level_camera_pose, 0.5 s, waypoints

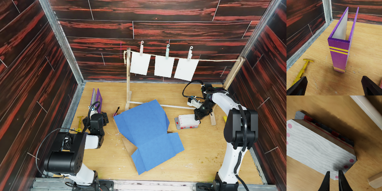R 337 826 480, -16 99 -3, 83 15 53, 16. L -301 806 485, -39 41 83, 92 7 39, 91. Camera 893, 0 78 63, 100 0 0
R584707370484599497583515553016 L425702371461541583592507539091

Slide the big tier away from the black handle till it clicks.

R589706368477597500597523513000
